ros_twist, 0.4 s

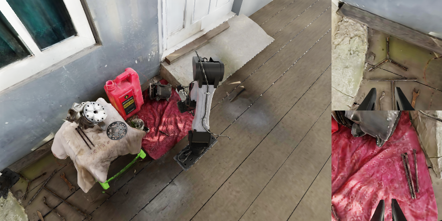R 260 -468 110, 54 -8 -84, -24 -97 -6, 12. L 449 408 181, 45 17 -88, 34 -94 -1, 29. Camera -120 -17 1014, 39 -34 -85, -66 -75 -1

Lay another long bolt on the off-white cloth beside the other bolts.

right_twist: {linear: {x: 0.009, y: -0.086, z: -0.108}, angular: {x: -0.02, y: -0.07, z: -0.06}}
right_gripper: {position: 0.011}
left_twist: {linear: {x: 0.000, y: 0.000, z: 0.000}, angular: {x: 0.00, y: 0.00, z: 0.00}}
left_gripper: {position: 0.030}
